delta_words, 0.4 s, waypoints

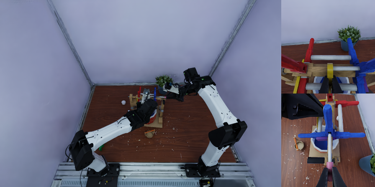R 158 599 463, -68 71 17, 10 -14 99, 11. L 21 615 455, 9 37 93, 100 2 -10, 8. Camera 895, -2 77 64, 100 3 0

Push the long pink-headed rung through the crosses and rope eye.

R left 2 away 1 tipaway 0 close 11 L close 8
